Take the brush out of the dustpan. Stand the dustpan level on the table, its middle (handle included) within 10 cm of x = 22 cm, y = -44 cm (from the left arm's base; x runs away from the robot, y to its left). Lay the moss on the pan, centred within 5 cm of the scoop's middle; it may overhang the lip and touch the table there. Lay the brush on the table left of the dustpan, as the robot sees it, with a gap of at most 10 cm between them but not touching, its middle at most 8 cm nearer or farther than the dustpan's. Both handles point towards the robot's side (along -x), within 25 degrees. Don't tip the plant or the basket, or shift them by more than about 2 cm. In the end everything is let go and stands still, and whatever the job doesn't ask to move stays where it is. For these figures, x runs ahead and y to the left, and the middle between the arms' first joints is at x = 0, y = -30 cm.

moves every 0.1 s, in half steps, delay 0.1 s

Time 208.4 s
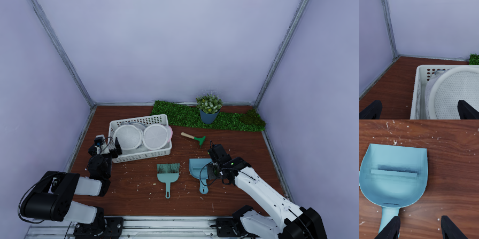C551 R548704333496592538600500509056 L411689368478506597598502522093

R523476567512476509500
R519474573514474510500
R522472579516472510500
R531470590518474511500
R524472578518476509500
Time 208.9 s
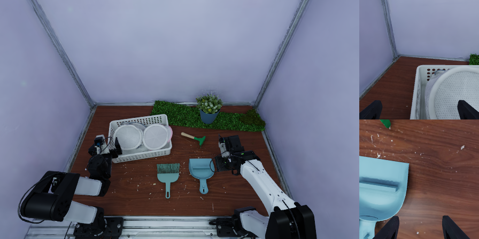C551 R559704344493592539599502515056 L411689368478506597598502522093

R522470579520474509507
R527470583520474509507
R537470592520476509500
R530470579521478507500
R528470577521476507500
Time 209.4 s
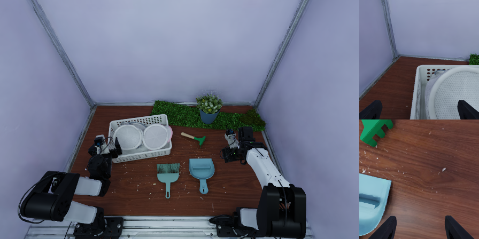C551 R568703356487590541597503523062 L411689368478506597598502522093

R534470580521476507500
R544470591520476509500
R537474577518480509500
R533472574519480507506
R535474575519478507506
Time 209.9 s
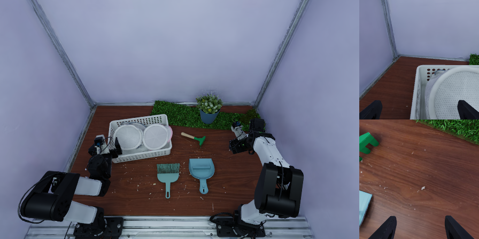C551 R577702367482588544595503531065 L411689368478506597598502522093

R545474585520478509500
R539478569517482508500
R535480566517482508500
R537478569517480508500
R544478579516478510500
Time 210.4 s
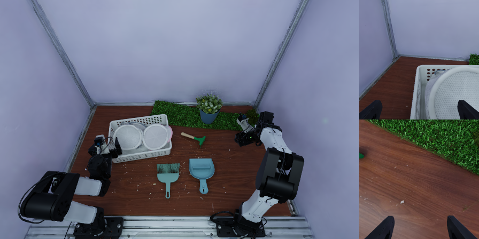C551 R586701380478585548592502539068 L411689368478506597598502522093

R539482561512482509500
R538484557512482509506
R536484556512480511506
R543482568514480512500
R536488554512484511500
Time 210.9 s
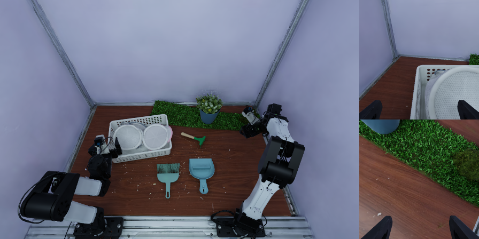C551 R597699393473582551589501546073 L411689368478506597598502522093

R529490542508484510500
R520490536508486510500
R520488538508486510500
R518492529508488510500
R515494524505490512500
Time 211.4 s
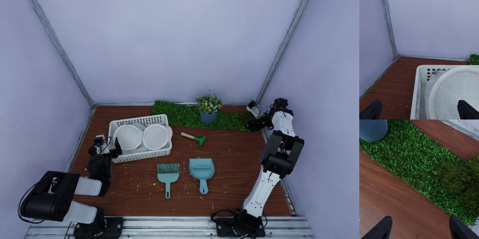C551 R604699401470580551586500551073 L411689368478506597598502522093

R512494519505490512500
R508492518505492512500
R506494516506492510500
R507494514506492510500
R508494516506492510500
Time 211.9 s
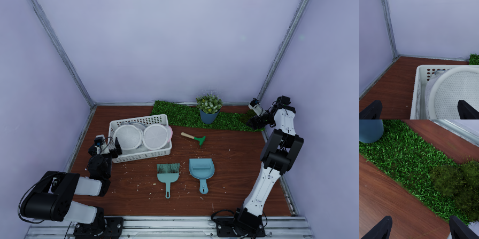C551 R606698404468580551584500554073 L411689368478506597598502522093

R507496514506494510500
R504496509505496512500
R499496504505496512500
R499494506506496510500
R499494506506496510500
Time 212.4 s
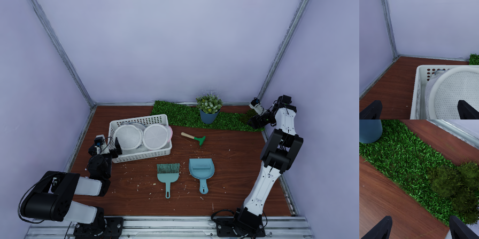C551 R607698405467580551584500555073 L411689368478506597598502522093

R498494508506496510500
R499496506504496507500
R499498504503498505500
hold
hold
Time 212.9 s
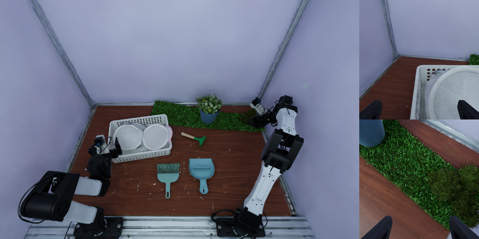C551 R607698406463577552583502556073 L411689368478506597598502522093

hold
hold
hold
R506516524
R510532550
R511538554
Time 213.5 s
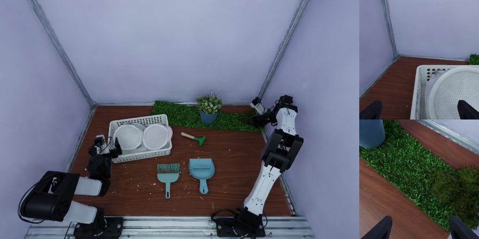C551 R609698410463576553583501556073 L411689368478506597598502522093

R507550555498500501500
R500550558
R497536555
R491544545495500503500
R487550530491500504500
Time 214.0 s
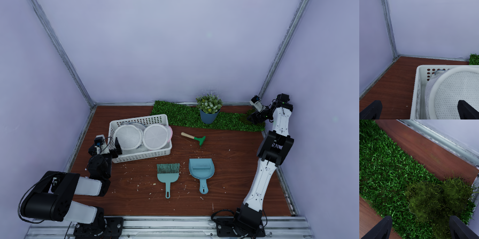C551 R613707422463575555582499557073 L411689368478506597598502522093

R485544519493502502500
R483534504491502504500
R484516498491502502500
R489500502
R491498504
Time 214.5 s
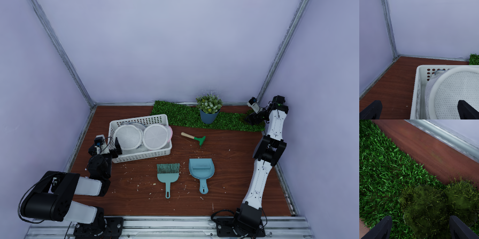C551 R612713424462575554582501557073 L411689368478506597598502522093

R493500504
R493500504
R493502502
R498502501
hold
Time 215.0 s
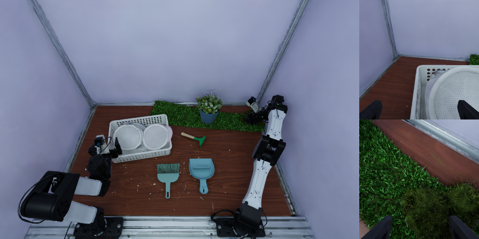C551 R610713425462576553582501557073 L411689368478506597598502522093

R504500499
hold
hold
hold
R499498487496500499500
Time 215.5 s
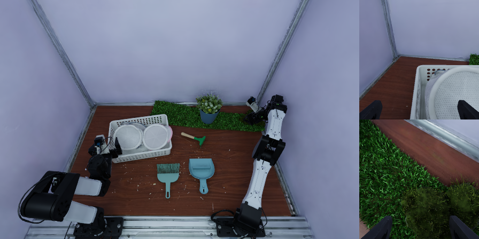C551 R610713425463576553583501556073 L411689368478506597598502522093

R494498476492498498500
R500506492503498505500
R504506509512498509500
R510480525523500508500
R506486526521498505500
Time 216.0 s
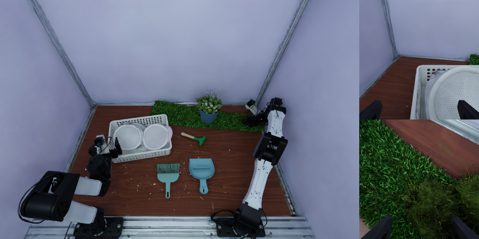C551 R611717424461576552583504556073 L411689368478506597598502522093

R502498519515498506500
R499502514511498505500
R498494510509498504500
R499498506507498504500
R497502503505498505500
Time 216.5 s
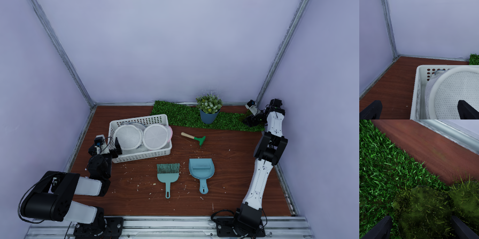C551 R611720426461574555583502556073 L411689368478506597598502522093

R495506503505498505500
R495510503503498505500
R496510501503498505500
R494504499503498505500
R494506499
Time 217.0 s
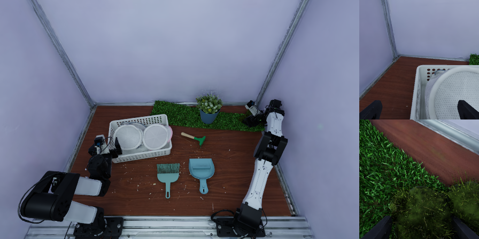C551 R611721427461573556583501556073 L411689368478506597598502522093

R494502499
R495498497
R495498495
R495498495
R495496495
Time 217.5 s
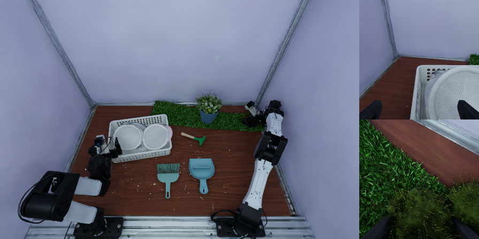C551 R611722427460572557582500557073 L411689368478506597598502522093

R496496493
R498496493
R498496493
R499498496
R499496498
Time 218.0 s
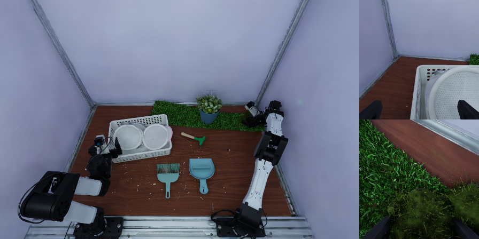C551 R610722427459572557582501557073 L411689368478506597598502522093

R500496498
hold
hold
hold
hold
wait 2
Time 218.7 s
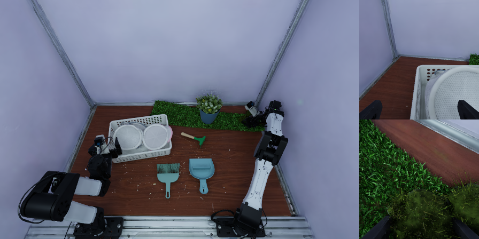C551 R610722427459572556582502557073 L411689368478506597598502522093

R501498502
R505498505500502500495
R509496506500502500495
R509500506500502498492
R508514508502500499492
R503534505498498500492
R504532507500498498492
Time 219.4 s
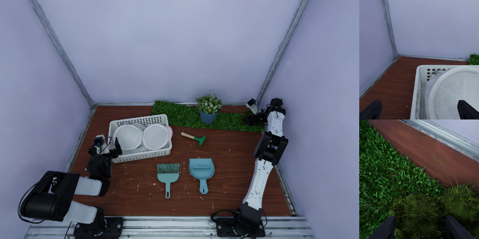C551 R610717426459572556582503556061 L411689368478506597598502522093

R504532509502498499492
R500500500500500500492
R500500500500500500492
R500498500500500500492
R500498502500500500492
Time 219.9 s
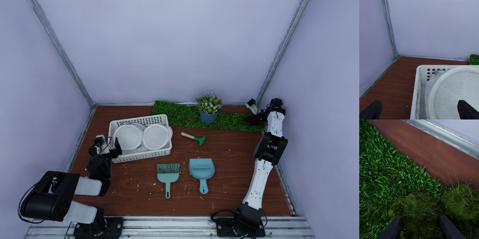C551 R610718426459572556582504556046 L411689368478506597598502522093

R500498502500500500492
R500498502500500500492
R501502502500500500492
R501504502500500498492
R501506502500500500492
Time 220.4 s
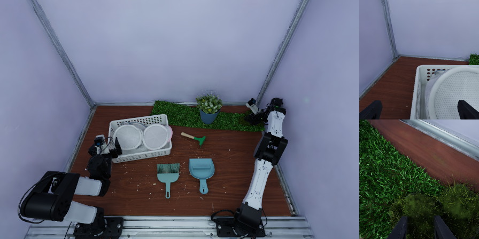C551 R610717426459572556582504556032 L411689368478506597598502522093

R502506500500500500492
R502506500500500500492
R500504500500500500492
R500504500500500500492
R500504500500500500492
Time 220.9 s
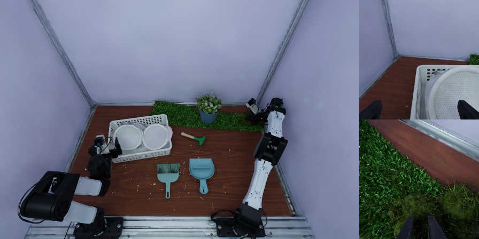C551 R610717426459572556582504557018 L411689368478506597598502522093

R500504500500500498492
R500504500500500498494
R502504499500500498495
R509502498499502496495
R509502498497502495495
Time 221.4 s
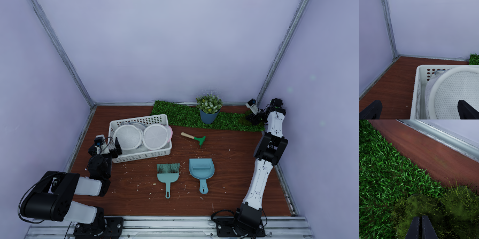C551 R609717427456570556582505557003 L411689368478506597598502522093

R506502499
R506502499
R500504498
R497504497
R497504497
